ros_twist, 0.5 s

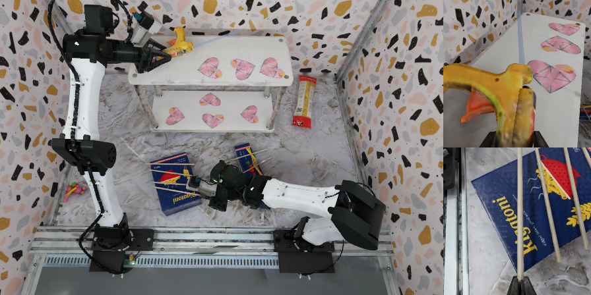R 131 36 103, 11 67 -73, 99 -17 -1, 4. L 470 144 393, 37 -84 -41, -91 -42 3, 33. Camera -125 -13 946, 46 -1 -89, 0 -100 1

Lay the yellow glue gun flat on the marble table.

right_twist: {linear: {x: 0.036, y: -0.055, z: 0.049}, angular: {x: 0.00, y: -0.03, z: -0.65}}
right_gripper: {position: 0.000}
left_twist: {linear: {x: -0.068, y: 0.221, z: 0.040}, angular: {x: -0.04, y: -0.09, z: 0.50}}
left_gripper: {position: 0.000}
